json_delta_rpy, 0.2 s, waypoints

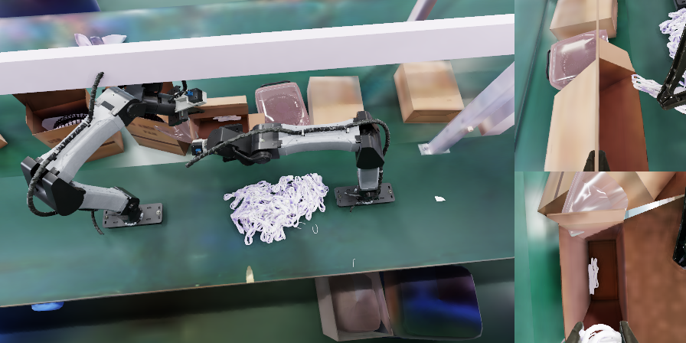R 158 66 244, 68 41 -60, 67 -3 74, 27. L 226 121 282, 19 -76 -63, -96 0 -29, 2. Camera -306 -7 1048, 39 -3 -92, -9 -100 -1

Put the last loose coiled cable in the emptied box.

{"right": {"position": {"x": -4.6, "y": 2.0, "z": -14.6}, "rotation": {"roll": -1.7, "pitch": 1.6, "yaw": 1.2}, "grip": 0.00}, "left": {"grip": 0.00}}
